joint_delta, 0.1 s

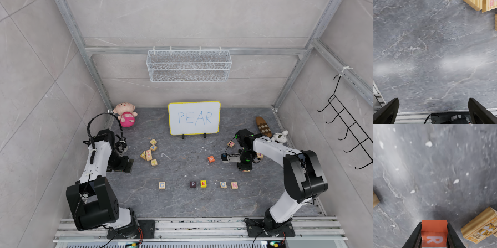R joints 15 98 61 -54 0 -64, 274 -226 33, -2 0 -100, 98 -18 -2, 29. L joints 16 82 63 -71 -1 21, 228 374 107, -1 0 -100, -9 -100 0, 93. Camera -124 72 884, 63 -1 -77, -1 -100 1

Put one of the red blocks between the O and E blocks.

R501468541430503501471 L500500500500500500501
